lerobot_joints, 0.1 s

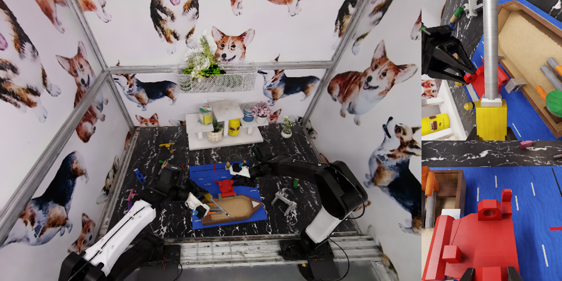R joints 24 97 54 -19 -47 -56, 271 -38 99, -3 80 -59, 100 6 2, 24. L joints -26 53 34 -28 37 101, 184 99 165, 22 -78 -58, -50 42 -75, 20. Camera -145 74 863, 66 -1 -75, -3 -100 -2
{"right_j1.pos": 24.4, "right_j2.pos": 97.0, "right_j3.pos": 53.7, "right_j4.pos": -18.7, "right_j5.pos": -47.0, "right_j6.pos": -55.7, "right_grip.pos": 26, "left_j1.pos": -25.7, "left_j2.pos": 53.2, "left_j3.pos": 34.5, "left_j4.pos": -27.7, "left_j5.pos": 37.3, "left_j6.pos": 101.2, "left_grip.pos": 22}

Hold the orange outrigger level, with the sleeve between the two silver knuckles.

{"right_j1.pos": 23.6, "right_j2.pos": 98.2, "right_j3.pos": 51.8, "right_j4.pos": -13.4, "right_j5.pos": -49.8, "right_j6.pos": -54.7, "right_grip.pos": 0, "left_j1.pos": -25.7, "left_j2.pos": 53.2, "left_j3.pos": 34.5, "left_j4.pos": -27.7, "left_j5.pos": 37.3, "left_j6.pos": 101.2, "left_grip.pos": 0}
